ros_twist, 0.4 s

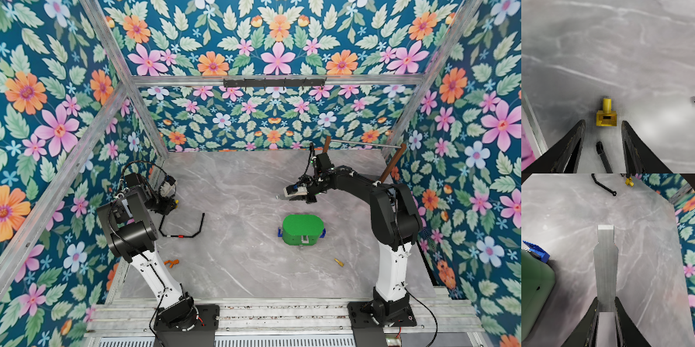R 403 -54 92, 7 71 -70, 92 22 32, 19. L 418 454 34, 46 -22 -86, -47 -88 -3, 47. Camera -114 71 888, 63 0 -78, -2 -100 -1

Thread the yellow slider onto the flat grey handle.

right_twist: {linear: {x: 0.000, y: 0.000, z: 0.000}, angular: {x: 0.00, y: 0.00, z: 0.00}}
right_gripper: {position: 0.000}
left_twist: {linear: {x: 0.004, y: -0.002, z: -0.008}, angular: {x: 0.00, y: 0.00, z: 0.00}}
left_gripper: {position: 0.046}
